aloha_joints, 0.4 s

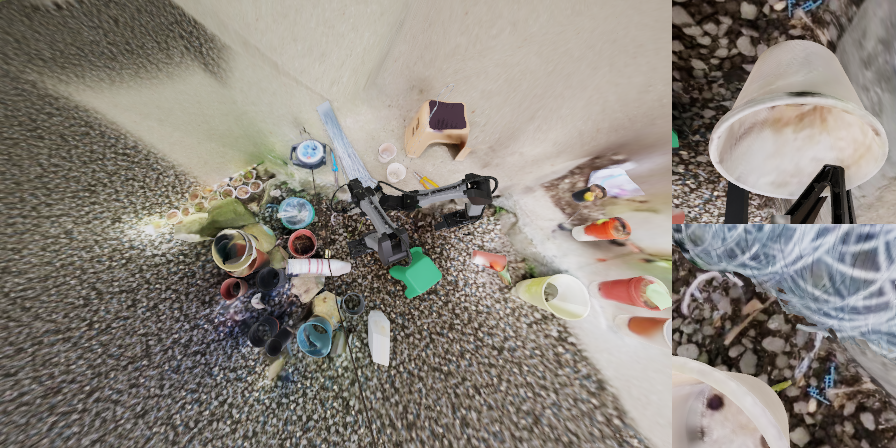R joints 71 118 75 -18 16 45, 197 162 294, 41 34 -84, 41 -90 -16, 6. L joints 5 68 44 -68 20 -76, 168 232 362, 1 -34 -94, 99 -13 6, 6. Camera -78 473 1327, 22 -6 -97, -28 -96 0
[0.095, 1.183, 0.769, -1.181, 0.354, -1.335, 0.07, 1.247, 2.066, 1.308, -0.316, 0.281, 0.785, 0.06]

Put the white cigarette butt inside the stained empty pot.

[-0.015, 1.238, 0.549, -0.825, 0.376, -1.566, 0.02, 1.247, 2.066, 1.308, -0.316, 0.281, 0.785, 0.00]
